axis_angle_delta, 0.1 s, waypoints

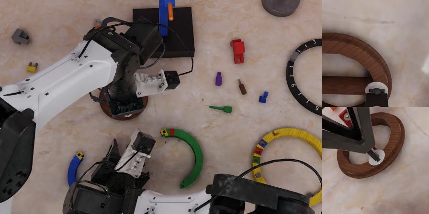R 232 83 44, 88 7 -46, -18 -86 -48, 34. L 325 73 63, 3 -1 -100, -97 -26 -3, 19. Camera -6 -1 845, 39 0 -92, 0 -100 0

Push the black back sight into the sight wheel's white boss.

right position: 0.0 0.0 0.1; rotation: -0.24 0.96 0.16 0.5; gripper: 3.4
left position: 0.2 0.2 -0.7; rotation: -0.10 1.00 0.00 0.6; gripper: 0.6
